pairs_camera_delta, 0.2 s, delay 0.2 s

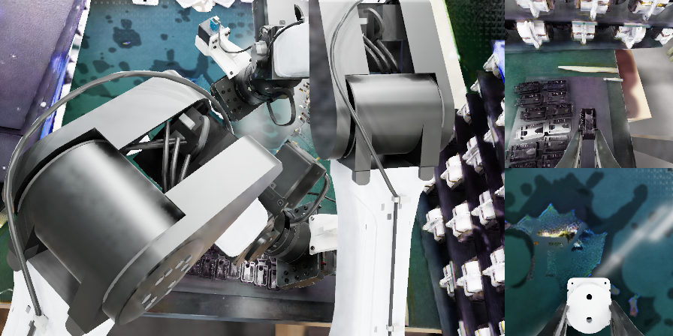R -43 -114 831, -46 10 88, 71 -56 43, 41. L 116 133 684, 68 43 60, -5 84 -55, 14. Camera 699, 13 -48 -86

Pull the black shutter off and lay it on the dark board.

R: position x=+0 y=+1 z=+0 grip=-11 | L: position x=+19 y=-7 z=+4 rotation rx=+2.8 ry=-0.2 rz=-1.2 grip=-14
